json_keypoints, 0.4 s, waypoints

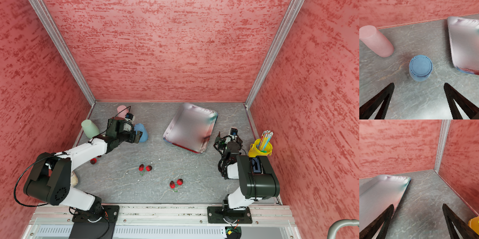R 372 -342 129, 96 -19 -18, -20 -98 -3, 94. L 388 188 126, 71 -22 -67, -29 -96 0, 94. Camera -147 -69 895, 63 0 -77, 1 -100 1
{"right": {"points": [256.6, -318.4, 151.2, 383.8, -285.8, 130.5, 360.7, -397.8, 127.6]}, "left": {"points": [303.8, 213.6, 206.6, 371.8, 132.9, 125.8, 405.2, 242.4, 125.6]}}

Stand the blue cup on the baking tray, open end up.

{"left": {"points": [347.4, 196.9, 159.9, 417.1, 116.2, 80.6, 450.1, 225.7, 80.5]}}
